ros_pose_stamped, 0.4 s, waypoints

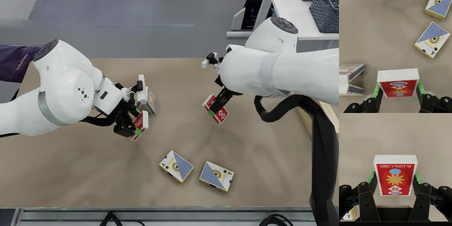R 492 -160 81, 0 31 -95, 82 -54 -18, 60. L 418 86 99, 0 -48 -88, -100 -6 3, 60. Camera 23 -5 778, 54 0 -84, -1 -100 0
right_pose: {position: {x: 0.4916, y: -0.1601, z: 0.0810}, orientation: {x: -0.875, y: -0.458, z: -0.072, w: 0.140}}
right_gripper: {position: 0.0600}
left_pose: {position: {x: 0.4177, y: 0.0862, z: 0.0991}, orientation: {x: 0.707, y: -0.661, z: 0.170, w: 0.183}}
left_gripper: {position: 0.0601}

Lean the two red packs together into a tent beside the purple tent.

right_pose: {position: {x: 0.5190, y: -0.1439, z: 0.0858}, orientation: {x: -0.815, y: -0.522, z: -0.154, w: 0.197}}
right_gripper: {position: 0.0194}
left_pose: {position: {x: 0.4645, y: 0.0125, z: 0.0969}, orientation: {x: 0.658, y: -0.658, z: 0.261, w: 0.256}}
left_gripper: {position: 0.0198}
